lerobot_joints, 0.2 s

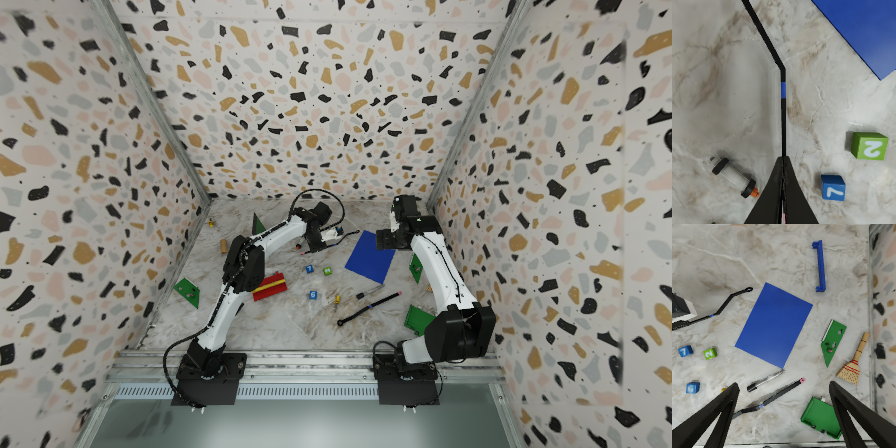R joints 7 83 82 -63 3 5, 336 -272 216, 44 0 -90, 1 -100 1, 93. L joints -37 139 123 -60 2 35, 426 -14 52, 19 -18 -97, -93 -34 -12, 4. Camera -133 -52 872, 64 -3 -76, 0 -100 4
{"right_j1.pos": 6.7, "right_j2.pos": 82.9, "right_j3.pos": 81.6, "right_j4.pos": -63.2, "right_j5.pos": 2.6, "right_j6.pos": 5.2, "right_grip.pos": 100, "left_j1.pos": -36.9, "left_j2.pos": 138.6, "left_j3.pos": 123.3, "left_j4.pos": -60.2, "left_j5.pos": 1.8, "left_j6.pos": 34.6, "left_grip.pos": 4}

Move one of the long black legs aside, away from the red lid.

{"right_j1.pos": 6.7, "right_j2.pos": 82.9, "right_j3.pos": 81.6, "right_j4.pos": -63.2, "right_j5.pos": 2.6, "right_j6.pos": 5.2, "right_grip.pos": 100, "left_j1.pos": -37.1, "left_j2.pos": 141.7, "left_j3.pos": 127.2, "left_j4.pos": -60.1, "left_j5.pos": 1.3, "left_j6.pos": 32.6, "left_grip.pos": 0}
